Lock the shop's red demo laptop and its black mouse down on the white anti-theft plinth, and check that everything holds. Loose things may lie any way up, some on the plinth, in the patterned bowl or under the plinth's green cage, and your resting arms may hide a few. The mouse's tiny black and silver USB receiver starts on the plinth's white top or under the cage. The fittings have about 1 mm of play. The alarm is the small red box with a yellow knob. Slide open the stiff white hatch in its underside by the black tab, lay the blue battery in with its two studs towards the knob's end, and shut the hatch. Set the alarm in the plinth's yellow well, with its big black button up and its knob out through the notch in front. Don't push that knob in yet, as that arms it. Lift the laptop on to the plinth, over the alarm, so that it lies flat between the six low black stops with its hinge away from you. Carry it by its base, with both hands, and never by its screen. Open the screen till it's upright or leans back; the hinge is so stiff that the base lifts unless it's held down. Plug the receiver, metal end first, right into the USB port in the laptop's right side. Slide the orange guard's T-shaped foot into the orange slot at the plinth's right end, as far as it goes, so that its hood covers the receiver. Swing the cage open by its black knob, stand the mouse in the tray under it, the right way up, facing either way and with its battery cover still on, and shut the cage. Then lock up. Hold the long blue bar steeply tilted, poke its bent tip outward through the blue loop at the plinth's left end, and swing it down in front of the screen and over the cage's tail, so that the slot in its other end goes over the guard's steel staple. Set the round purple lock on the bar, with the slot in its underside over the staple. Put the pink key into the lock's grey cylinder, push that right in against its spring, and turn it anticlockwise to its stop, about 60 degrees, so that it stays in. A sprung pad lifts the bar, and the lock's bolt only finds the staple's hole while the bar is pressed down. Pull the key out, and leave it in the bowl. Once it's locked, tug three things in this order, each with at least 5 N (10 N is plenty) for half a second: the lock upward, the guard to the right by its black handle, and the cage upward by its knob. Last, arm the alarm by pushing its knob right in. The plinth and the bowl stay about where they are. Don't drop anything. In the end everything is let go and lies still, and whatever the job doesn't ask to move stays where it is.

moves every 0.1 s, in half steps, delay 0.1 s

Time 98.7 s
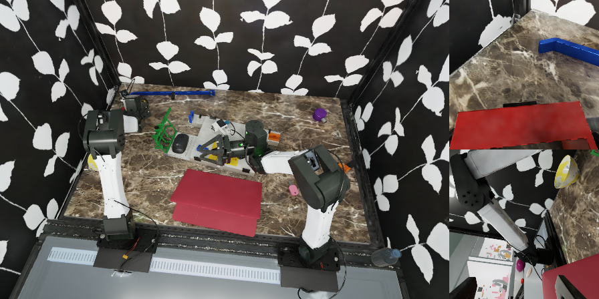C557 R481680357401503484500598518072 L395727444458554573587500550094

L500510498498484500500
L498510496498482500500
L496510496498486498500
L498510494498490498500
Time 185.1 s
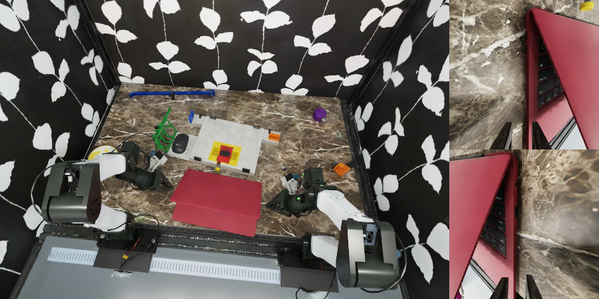C557 R542721328431571514569570485017 L453722345571571500570430485017

R472522504500500502500 L528518502498500500500
R474522506 L527516510
R481518514 L521514516
R483514515 L521518512
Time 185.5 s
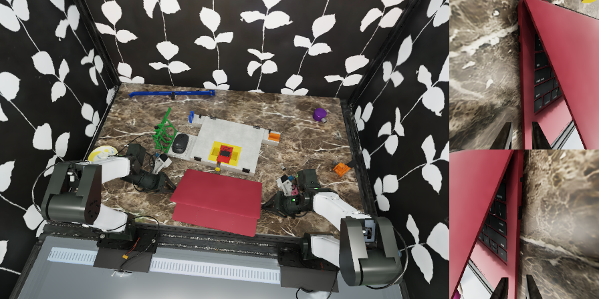C557 R538724327429570512569572487017 L457724344571571498570430484017

R485514513 L519518510
R487516511 L517516511
R489518509 L517516511
R491518511500504496500 L517516509
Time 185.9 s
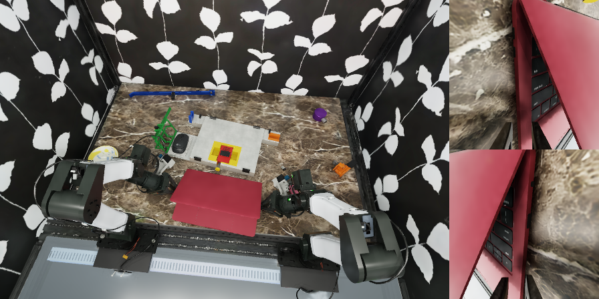C557 R535725328428569512568573487017 L460725343571570498569429485017

R495514510500504496500 L511514509
R499512510500504496500 L505512510
R502508506500504496500 L501508512
R502508504500504494500 L501508508
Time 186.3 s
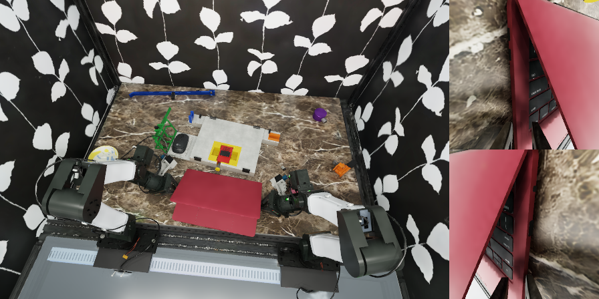C557 R534726329428568512567573487017 L461726344572570498569429485017

R502508502500504494500 L500510506
R504508502500504494500 L500510506
R504506502 L498508504
R504504502 L498506504
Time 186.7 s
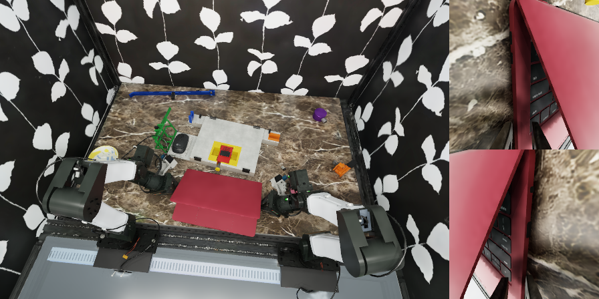C557 R534727329429570513568572486017 L461727344571570499570429486017

hold
hold
hold
hold
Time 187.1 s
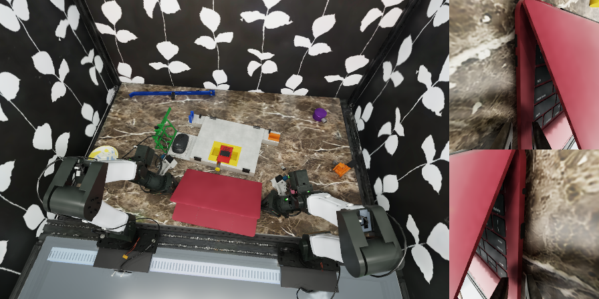C557 R534727329430570514569571485017 L461727344570571499570430486017

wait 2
R496500500 L504500498
R492502501 L508502497500502498500
R490502503 L510502497
R490502505 L510500499
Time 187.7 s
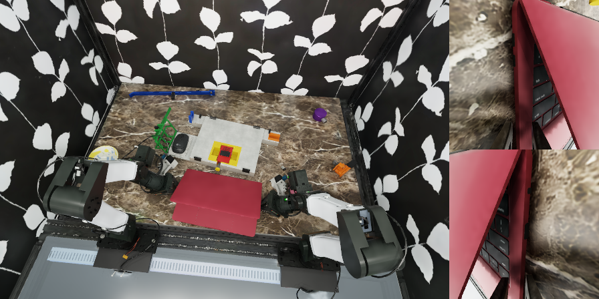C557 R533727329430570513569571486017 L462728344570571499570430486017

R490502505 L510498499
R488500505 L512498497
R486500505 L514498497
R484498505 L516498497
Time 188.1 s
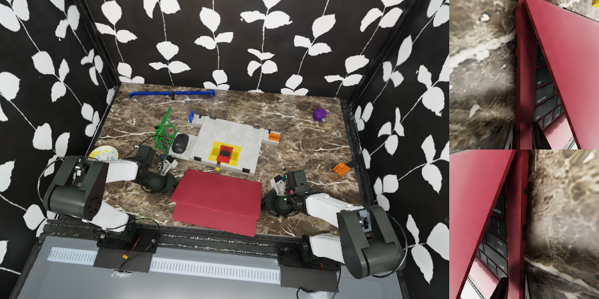C557 R533728329432572514570570484017 L462728344570572499571431488017

R484496505502496506492 L516498497502502496492
R484494505502496506492 L516496495504504496492
R480492506505494508500 L520494494503506494500
R480492506505494508500 L520494494503506492500
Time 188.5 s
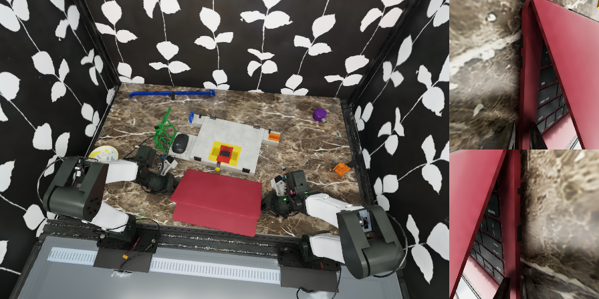C557 R534728329433573514571568483013 L461728344568573500573432489012

R480492506505494508500 L520494494503506492500
R480492506505494508505 L520494494503506492500
R480492506505494508500 L520494494503506492505
R480492506505494508500 L520494494503506492500
R480492506505494508500 L520494494503506492500
R480492506505494508500 L520494494503506492500
R480492506505494508500 L520494494503506492500
R480492506505494508500 L520494494503506492500
R480492506505494508500 L520494494503506492500
R480492506505494508500 L520494494503506492500
R480492506505494508500 L520494494503508492500
R480492506505494508500 L520494494503508492500
R480492506505494508500 L520494494503508492500
R480488506505494508500 L522490494503506492500
R480486506505494508500 L522488494503506492500
R480480506505494508500 L522482494503506492500
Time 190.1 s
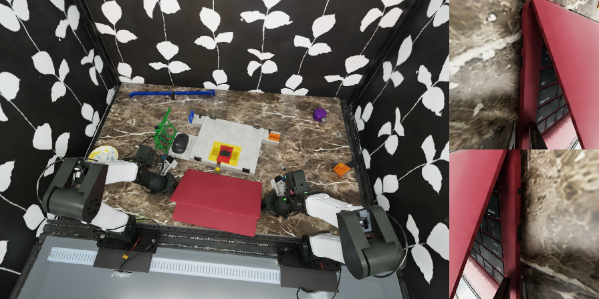C557 R534728329433573514571568483013 L461728344568573500573433489012

R478474506503494510500 L522476494503508490500
R478466506503494510500 L522468494501508490500
R478458506501496512500 L522460494501508488500
R478454506501496512500 L522456496501508488500
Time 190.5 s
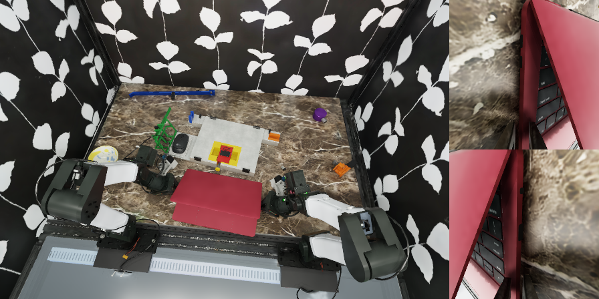C557 R534728329435575514573566483009 L461728344566575501575434488010

R477452508501494514500 L524454496501506486500
R475454514505494516500 L524456500503506484500
R475458516505494516500 L524458504503506482500
R475460518507494515500 L525460506503506482500
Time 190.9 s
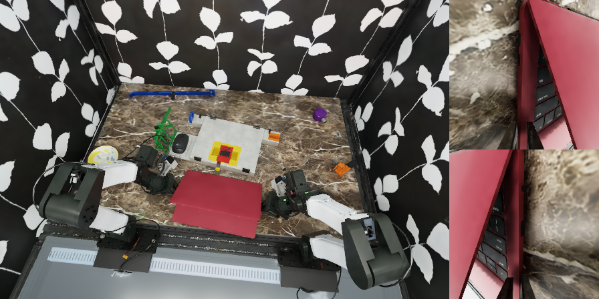C557 R534727327436575513573566481008 L461727343565576499575435489008

R476462520507494515500 L525462508504506482500
R476462520507494515500 L525462508504506482500
R476462520509494515500 L525462508504506482500
R476464520509494515500 L525464508504504482500
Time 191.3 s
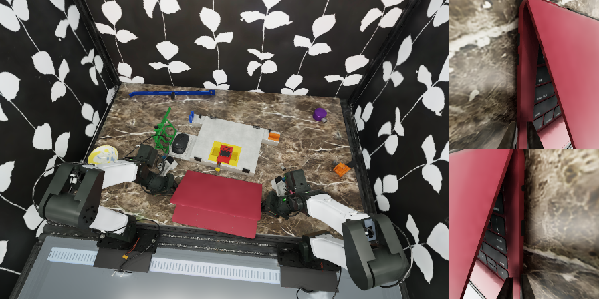C557 R534726327436576512573565480008 L461726343565576498575435490008

R476466520509494515500 L525468506504504482500
R477468518511494515500 L522474500503504484500
R477470518511494515500 L522478498501506484500
R477470518511494517500 L522478498501506484500
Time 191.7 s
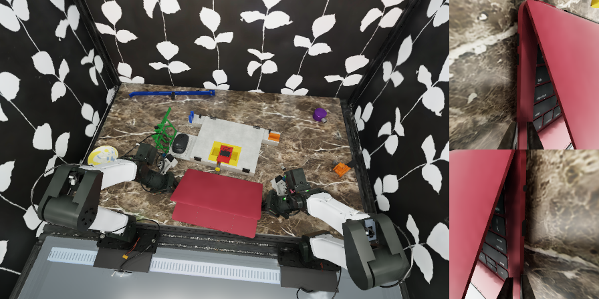C557 R534726327436576511573565480008 L461725344565576500575435488008

R477470518511494517500 L522478498501504484500
R477470518511494515500 L522478496501504484500
R477470518511494515500 L522478496501506484500
R477470518511494517500 L522478496501506484500
R477470518511494517500 L522480496501504484500
R477470518511494517500 L522480496501504484500
R477472518511494515500 L520480496501504484500
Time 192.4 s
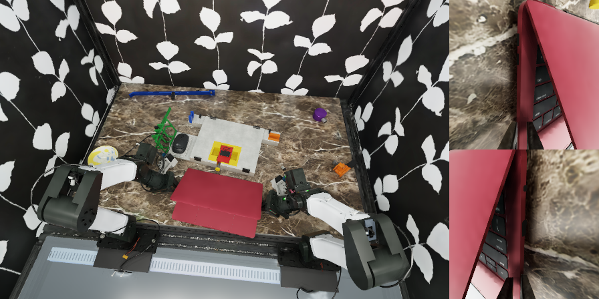C557 R534726327436576511573565480008 L461725344565576500575435488008

R477472518511494515500 L520482494499504484500
R477472518511494515500 L522482494499506484500
R477472518511494515500 L522482494499506484500
R477472518511494515500 L520482494499504484500
R477472518511494515500 L520482494499504484500
R477472518511494515500 L522482494499506484500
R477472518511494515500 L522482494499504484500
R480466520511494515500 L520478496499504484500
R482460522511496515500 L518472497499504484500
R482450522511496515500 L516466497499504484500
R484444521511496515500 L516460497499504484500
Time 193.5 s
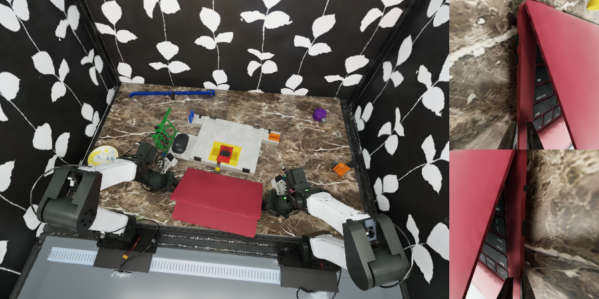C557 R534724328436576512573565480008 L461724345565576501575435488008

R484442519511494515500 L515456493499504484500
R485448513507494513500 L515456491497506486500
R492462501501496508500 L509462493497504492500
R494462497500494506500 L510460495499504492500
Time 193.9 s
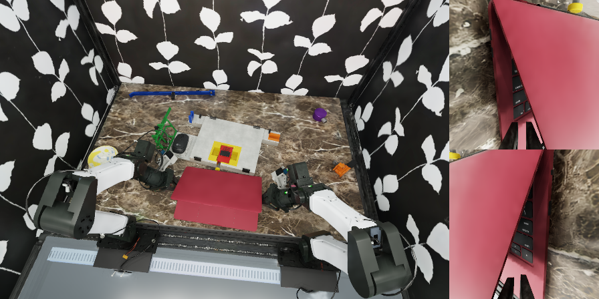C557 R533717331433573515570569483007 L462718344568573500573433488007

R494462495500494506500 L510462497499504492500
R494466495500494506500 L508462497499504492500
R493476493500494506500 L508472497499504492500
R493486493500494506500 L508480497501504492500
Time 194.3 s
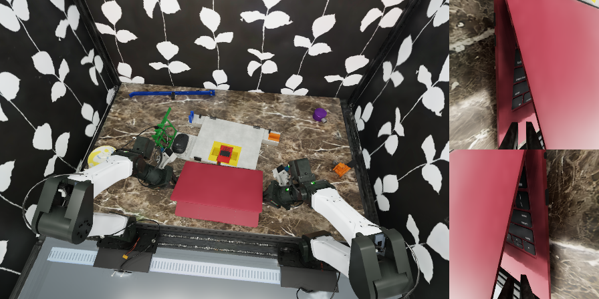C557 R533712332433572515570569483007 L462714344568573499573433488007

R493492493500494506500 L508486497501504492500
R494492495500494506500 L510486499503504492500
R494492495500494506500 L510486501503504492500
R494492495502494506500 L510486503505504492500
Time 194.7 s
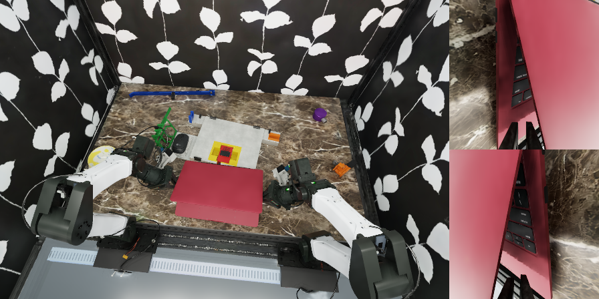C557 R533712331432572515570569483007 L462714344568574499573433489007

R494494497502494506500 L510488503503502492500
R494494499502496504500 L510488503503502492500
R494494500 L508490503503502492500
R494494500 L508490503503502492500
